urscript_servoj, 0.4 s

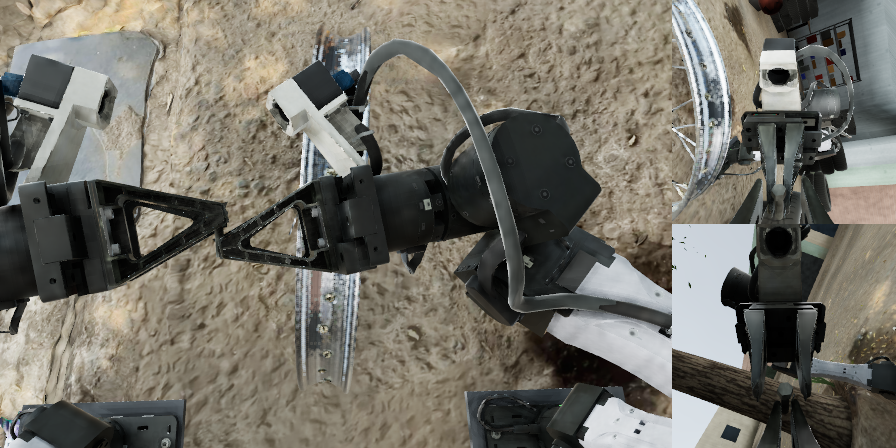R joints 47 78 60 30 -55 83, 156 60 560, -23 96 14, 28 20 -94, 6. L joints -27 53 70 -31 49 -61, 171 81 572, 23 -96 -15, -28 -22 94, 25. Camera 60 -1 870, 33 -2 -94, -3 -100 1
servoj([0.8136, 1.3538, 1.0518, 0.5309, -0.9650, 1.4481]) # right
rq_move(239) # right
servoj([-0.4771, 0.9270, 1.2220, -0.5359, 0.8516, -1.0656]) # left
rq_move(185) # left

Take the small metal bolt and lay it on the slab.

servoj([0.8145, 1.3553, 1.0505, 0.5329, -0.9646, 1.4493]) # right
rq_move(255) # right
servoj([-0.4795, 0.9283, 1.2163, -0.5308, 0.8469, -1.0641]) # left
rq_move(255) # left
